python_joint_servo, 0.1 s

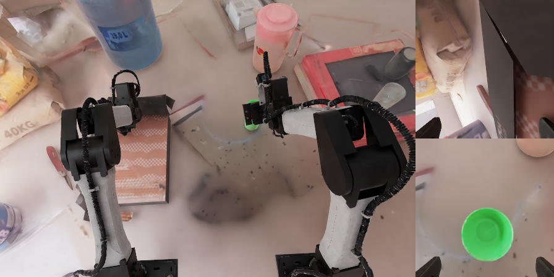R joints 10 123 65 6 0 -1, 486 -146 181, 61 10 -79, 18 -98 1, 92. L joints 6 148 90 -1 -47 43, 510 407 129, 28 76 -58, -25 -53 -81, 93. Camera 59 14 911, 41 3 -91, -4 -100 -5
right.servo_j([0.168, 2.143, 1.131, 0.104, 0.005, -0.012])
right.gripper.move(0.092)
left.servo_j([0.103, 2.579, 1.576, -0.011, -0.814, 0.756])
left.gripper.move(0.093)

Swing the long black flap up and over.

right.servo_j([0.184, 2.009, 0.965, 0.201, -0.030, -0.108])
right.gripper.move(0.085)
left.servo_j([0.135, 2.598, 1.602, 0.026, -0.783, 0.781])
left.gripper.move(0.094)
